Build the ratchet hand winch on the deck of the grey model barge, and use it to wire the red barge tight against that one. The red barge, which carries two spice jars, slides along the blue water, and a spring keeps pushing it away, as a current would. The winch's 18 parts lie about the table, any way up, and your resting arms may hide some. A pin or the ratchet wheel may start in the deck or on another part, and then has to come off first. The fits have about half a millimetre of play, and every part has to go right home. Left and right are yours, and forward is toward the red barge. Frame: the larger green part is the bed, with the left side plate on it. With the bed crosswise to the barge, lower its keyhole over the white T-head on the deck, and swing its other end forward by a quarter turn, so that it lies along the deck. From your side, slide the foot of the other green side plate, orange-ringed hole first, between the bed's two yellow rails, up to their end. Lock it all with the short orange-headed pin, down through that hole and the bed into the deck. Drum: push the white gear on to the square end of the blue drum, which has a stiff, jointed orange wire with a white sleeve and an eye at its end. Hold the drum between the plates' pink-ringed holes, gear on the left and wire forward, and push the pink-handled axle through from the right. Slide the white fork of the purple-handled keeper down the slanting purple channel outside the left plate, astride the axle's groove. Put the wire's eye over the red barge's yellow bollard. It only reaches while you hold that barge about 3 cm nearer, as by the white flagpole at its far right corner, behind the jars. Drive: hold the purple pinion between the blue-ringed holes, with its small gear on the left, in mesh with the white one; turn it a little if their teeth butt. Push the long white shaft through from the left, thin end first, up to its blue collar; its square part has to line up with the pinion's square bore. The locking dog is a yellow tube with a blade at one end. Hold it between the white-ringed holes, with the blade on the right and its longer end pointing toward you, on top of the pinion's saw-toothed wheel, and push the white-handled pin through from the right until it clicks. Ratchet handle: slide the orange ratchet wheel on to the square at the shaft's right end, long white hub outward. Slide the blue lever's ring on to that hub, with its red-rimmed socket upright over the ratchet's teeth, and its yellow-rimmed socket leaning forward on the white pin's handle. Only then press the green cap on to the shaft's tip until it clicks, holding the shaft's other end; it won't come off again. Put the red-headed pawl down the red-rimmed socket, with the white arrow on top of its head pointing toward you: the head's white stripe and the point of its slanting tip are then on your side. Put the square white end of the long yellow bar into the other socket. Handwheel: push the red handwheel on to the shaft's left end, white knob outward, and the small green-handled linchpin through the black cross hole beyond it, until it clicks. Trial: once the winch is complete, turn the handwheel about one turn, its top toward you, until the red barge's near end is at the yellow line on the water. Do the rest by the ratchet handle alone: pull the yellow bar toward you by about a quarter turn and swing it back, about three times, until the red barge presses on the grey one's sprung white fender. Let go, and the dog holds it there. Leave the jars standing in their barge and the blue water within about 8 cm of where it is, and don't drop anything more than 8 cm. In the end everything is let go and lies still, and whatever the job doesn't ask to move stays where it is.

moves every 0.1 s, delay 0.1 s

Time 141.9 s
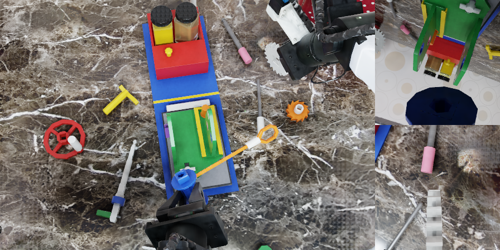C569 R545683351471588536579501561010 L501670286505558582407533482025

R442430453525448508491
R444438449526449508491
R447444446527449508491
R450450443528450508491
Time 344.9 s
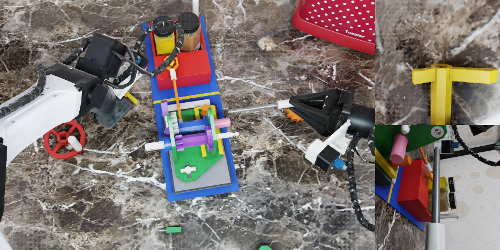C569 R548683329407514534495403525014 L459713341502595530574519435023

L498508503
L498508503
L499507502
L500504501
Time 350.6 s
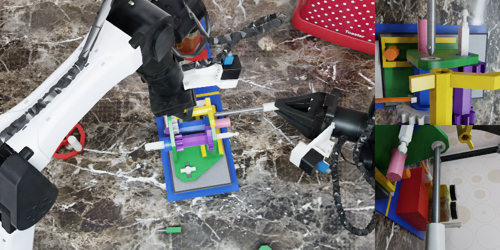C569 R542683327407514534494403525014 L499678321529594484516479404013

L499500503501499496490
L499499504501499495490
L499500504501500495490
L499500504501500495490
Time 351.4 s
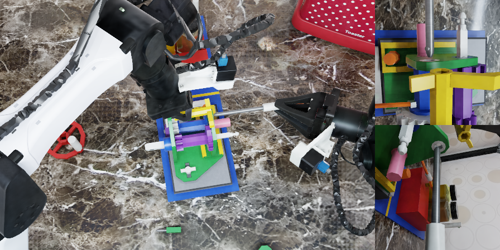C569 R542683327407514534494403525014 L499678321535592485514479403013

L499502504501499496490
L499504504501499497490
L498506503
L496505503500499499490
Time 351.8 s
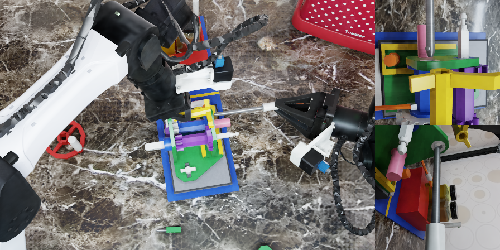C569 R542683327407514534494403525014 L499680321538591486514480403013

L495504502
L495501503
L495501502499499500490
L496500502
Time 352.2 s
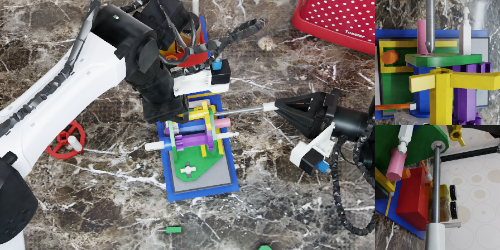C569 R542683327407514534494403525014 L498681320538591486514479403013

L496500502
L496501502
L496501502
L496501502
L496502502
L496502501499499501490
L496502500
L497503499499500503490
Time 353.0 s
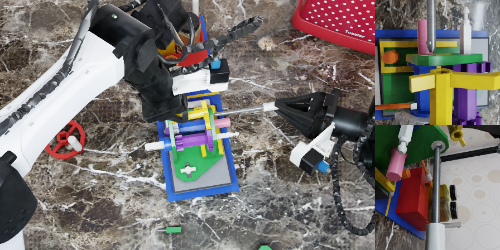C569 R542683327407514534494403525014 L498681321539591486514479403013

L498503499499500504490
L498503499499500505490
L498503500499500505490
L498505500499500506490
L498508500499500507490
L498510500498499509490
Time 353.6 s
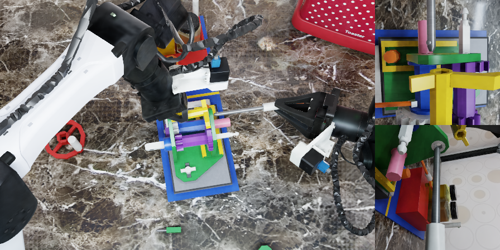C569 R542683327407514534494403525014 L498680321538591486514479403013

L497512500498499510490
L498514500497499511490
L499515500497499510490
L501515501498499509490
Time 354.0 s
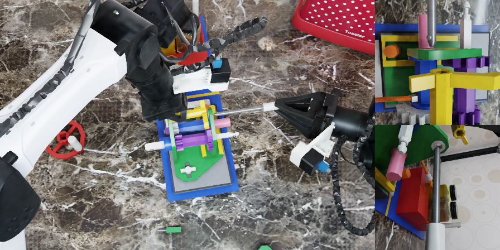C569 R542683327407514534494403525014 L497680321534593486515480403013

L502515501498499508490
L502515501498500507490
L502515502497500506490
L501515501497499506490
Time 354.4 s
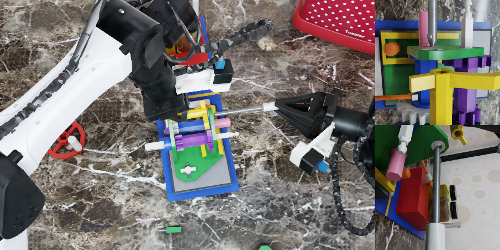C569 R542683327407514534494403525014 L497680321531594486515480403013

L501515501497499506490
L501515501498499506490
L501515501498500505490
L501514500498500505490
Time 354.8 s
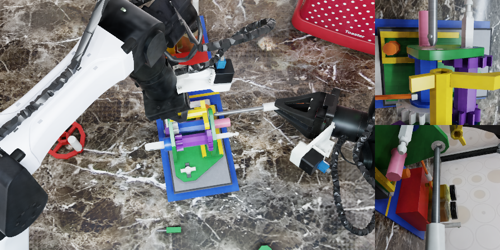C569 R542683327407514534494403525014 L497680321530594485516480403013

L501514500498500504490
L501514500498500503490
L501513500498500503490
L501513500498500503490
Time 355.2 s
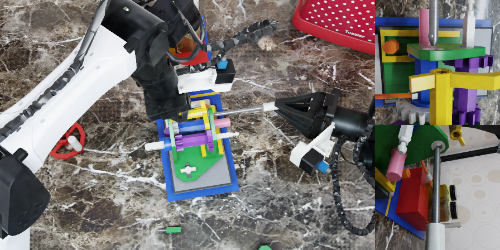C569 R542683327407514534494403525014 L497680321529595485516480403013

L501513500498500503490
L501513500
L501513500
L501513500
L501513500
L500510499
L500507499
L500503499499500501490
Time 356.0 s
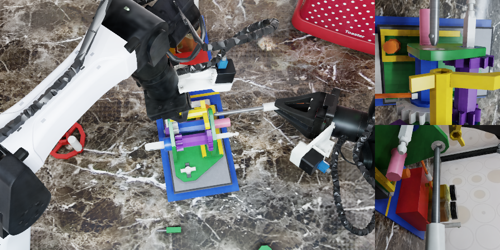C569 R542683327407514534494403525014 L497680321528595485517480404013

L500499499499500500490
L501496501500500497490
L502493503501500495490
L503492504501500492490
L506491503502501489490
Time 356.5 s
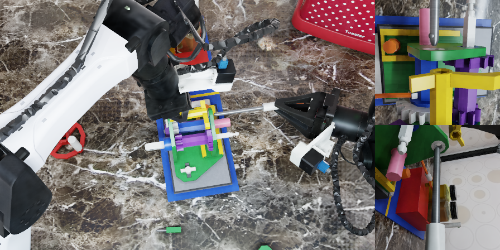C569 R542683327407514534494403525014 L497680321528595485517480404013

L505490502502501489490
L504490502502501489490
L505491502502502491490
L505491502503502492490
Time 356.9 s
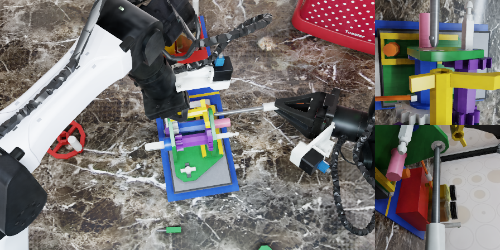C569 R542683327407514534494403525014 L497680321533593484517478404013

L505491502503502493490
L504491501503501494490
L503492501503501495490
L501490500502501496490
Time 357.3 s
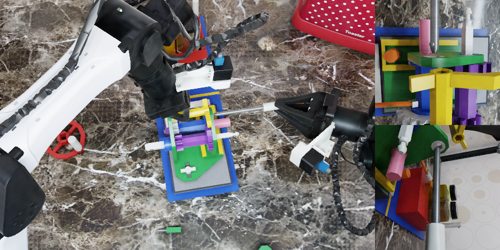C569 R542683327407514534494403525014 L498680321536592485515478404013

L499489500502500497490
L499491499
L499494499
hold
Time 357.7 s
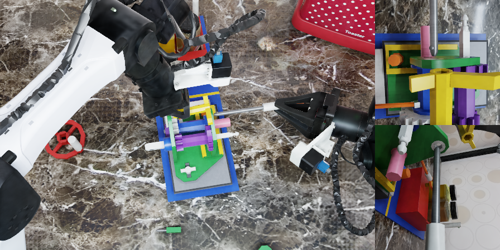C569 R542683327407514534494403525014 L499678322539591487514480403013

hold
L499502499
L499502499
L499502499
L499502499
L499502499
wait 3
L500504501
L501506502
L501509502
L501512501
L500513501
L499510502
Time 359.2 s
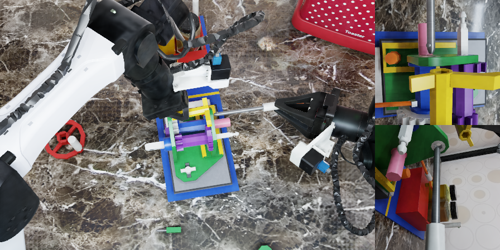C569 R542683327407514534494403525014 L498679321538591485514479403013

L499505503501500500490
L497503502
L497501502
L496501502
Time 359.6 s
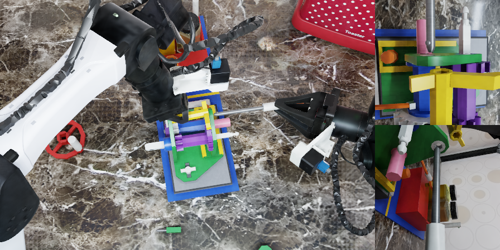C569 R542683327407514534494403525014 L498681320538591485514478403013

L496500502
L496500502
L496501501
L495501501501500501490
L495500501
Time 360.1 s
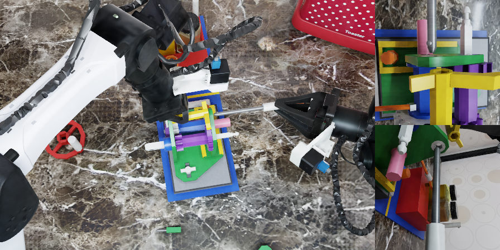C569 R542683327407514534494403525014 L498682321539591485514478403013

L496500501501500502490
L496500501
L497500501501500503490
L497500500501500504490
L498501499501500505490
L498501499500500505490
L497501500500500506490
L497502500500500507490
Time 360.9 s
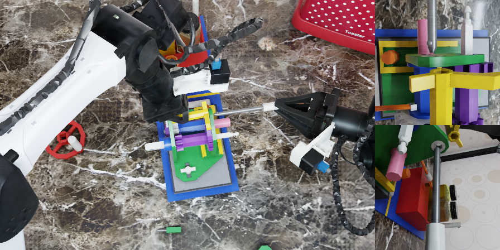C569 R542683327407514534494403525014 L498681321538591485514479403013

L497505499499500508490
L497509499498500509490
L497512499497499509490
L497513499497499510490
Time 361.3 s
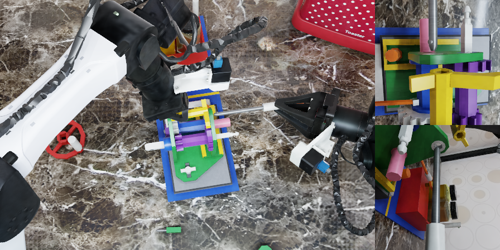C569 R542683327407514534494403525014 L498680321536592487514480403013

L498513500497499510490
L498513500497500509490
L499513500497500508490
L499512500498500507490
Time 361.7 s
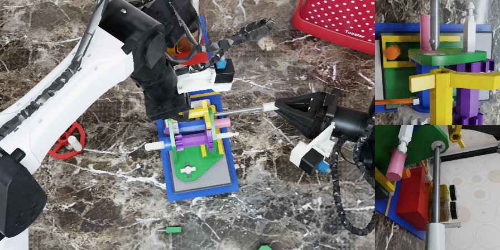C569 R542683327407514534494403525014 L498681321532594486515480403013

L499511500498500506490
L499510500498499506490
L499510500498499505490
L499510500498499505490
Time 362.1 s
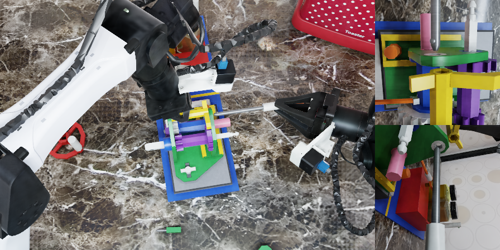C569 R542683327407514534494403525014 L498681321530594485515480403013

L499510500498500505490
L499509499498500504490
L499506499499500503490
L499502499
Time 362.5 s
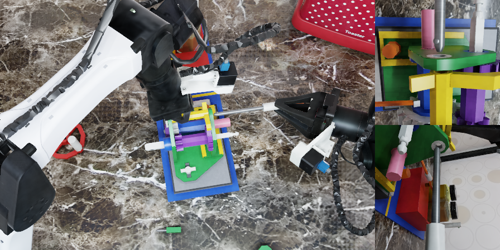C569 R542683327407514534494403525014 L498683321527595484516479403013

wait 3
L500501500
L502502501500500499490
L502504500
L502506500
L502506500
L502506500
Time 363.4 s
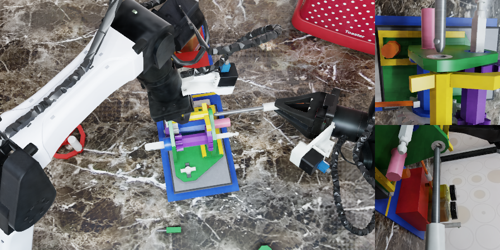C569 R542683327407514534494403525014 L498684321527595484516480403013

L502504500
L502503500
L502503500
L502503501
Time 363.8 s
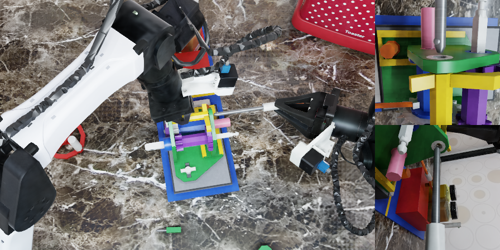C569 R542683327407514534494403525014 L498684321526595484516479404013

L502502501
hold
hold
hold
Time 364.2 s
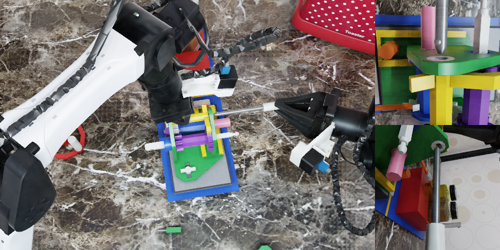C569 R542683327407514534494403525014 L498685321526595484516479404013

hold
hold
L501498500
L501497500
L501497499
L501497499
L501498499
L501498499
L501499500
hold
hold
L500498500
hold
hold
L501498500
L501498500
L501498500
L501498500
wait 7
L500498501
L499497502
L499497503
L499496504500499499490
L500497502
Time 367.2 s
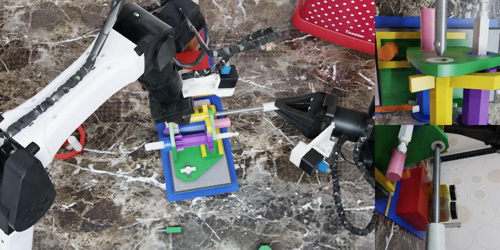C569 R542683327407514534494403525014 L498685321527595484516479404013

L500498501
L501500500
L501500499500501500490
L501501500
L500501501
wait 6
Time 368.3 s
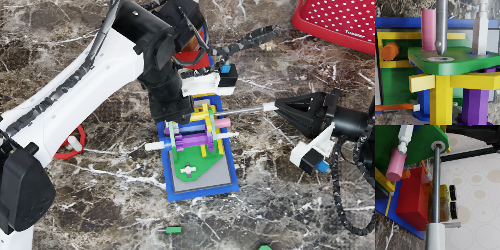C569 R542683327407514534494403525014 L498685321527595484516479404013

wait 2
L500502501
L500502501
L500503501
L501505500
L500505500
L500506499
L499506499
L498505500
L499505500
L499504500
L499504499
L500503498
L500503498
L500504498
L500504498
L500504498
L500504498
L500504498
L500504498
L499504498
L499503499
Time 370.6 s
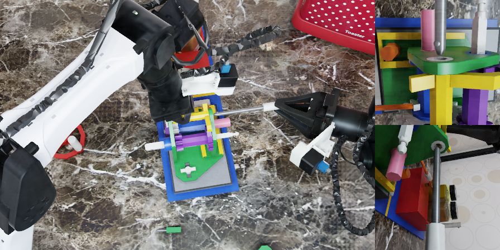C569 R542683327407514534494403525014 L498685321527595484515479403013

L499502499
hold
hold
hold
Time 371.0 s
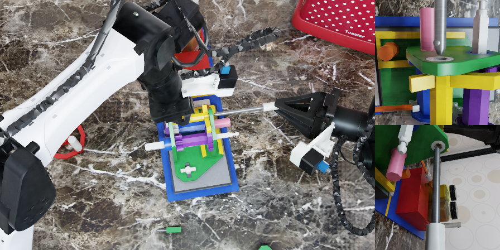C569 R542683327407514534494403525014 L498685321527595484515479403013

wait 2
R499501501500499500490
R499501501500498500490
R498501502
R497501501
R496503500
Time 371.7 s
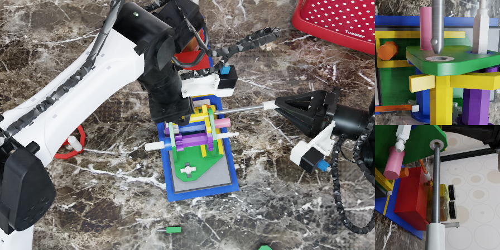C569 R542683328407514534494403524014 L498685321527595483516479404013

R496503499
R496503500
R497503500
R497503500
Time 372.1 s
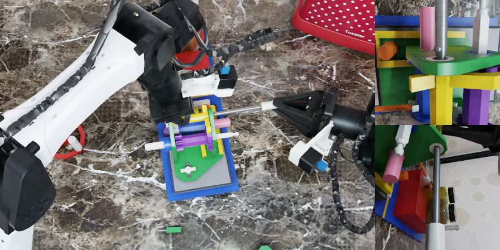C569 R541683327407514533493403523014 L498685321527595483516479404013

R497504501
R496504500
R496504500
R496504500
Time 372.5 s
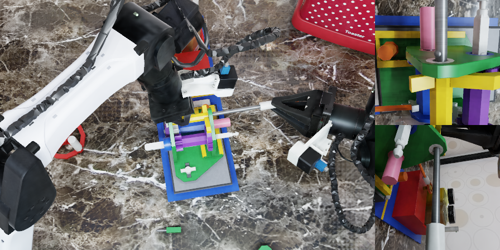C569 R540682328406514532493403523014 L498685321527595483516479404013

R496504499
R495504499
R495503499
R495503499
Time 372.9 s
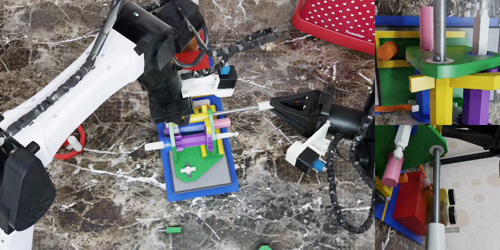C569 R539683328407515532493403523014 L498685321527595483516479404013

R495503499
R493503499
R493503500
R492503499
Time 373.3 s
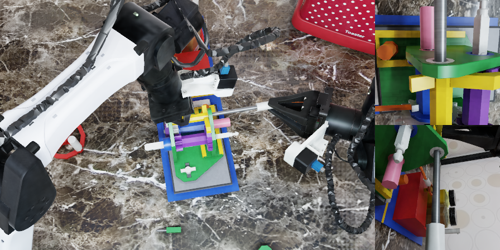C569 R539683327407514533493403524014 L498685321527595483516478404013

R490503498
R490503498
R491503499
R492503499
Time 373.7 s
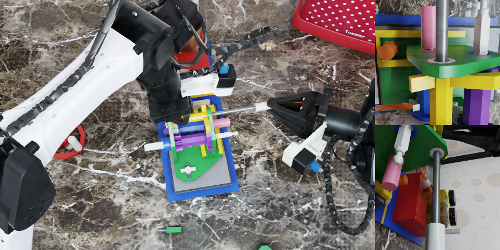C569 R538683327407514533494403524014 L498685321527595483517478404013

R493503499
R493503499
R493503499
R494503499
R494503499
R494503499
R494503499
R494503499
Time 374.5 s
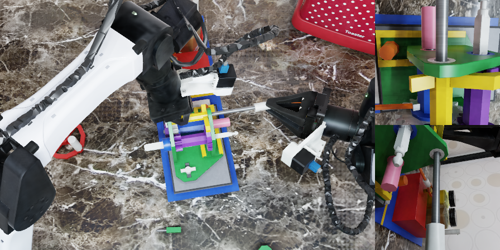C569 R538683327407514533494403524014 L498685321527595483517478404013

R494503499
R494503499
R495503499
R495503499
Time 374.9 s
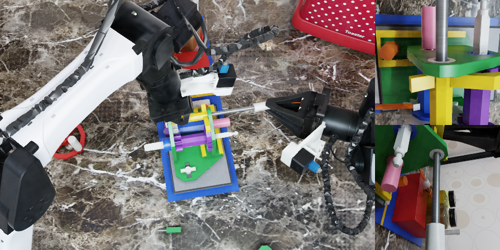C569 R537683327407514533494403524014 L498685321527595484516479404013

R496503499
R501503500
R502502500
R502502499
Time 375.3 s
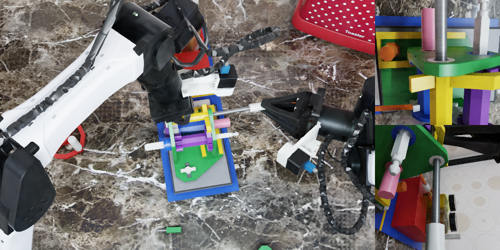C569 R535683327406514532493403524014 L498685321527595484516479404013

R502502499
R502502499
R502502499
R501502499
